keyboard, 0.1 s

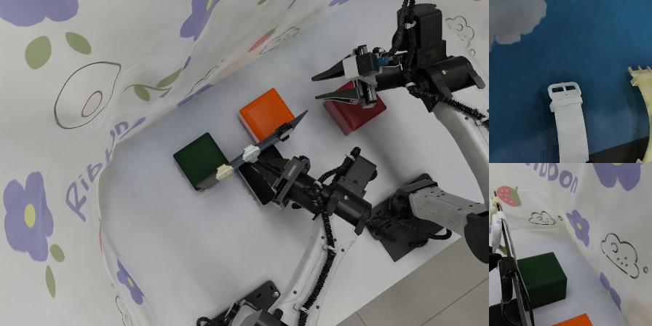R 134 699 215, -97 21 -16, -17 -7 98, 31. L 21 763 85, -81 27 52, -55 -4 -84, 13. Camera 977, 0 99 11, 100 0 0

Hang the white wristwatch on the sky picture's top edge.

L> f3 x4
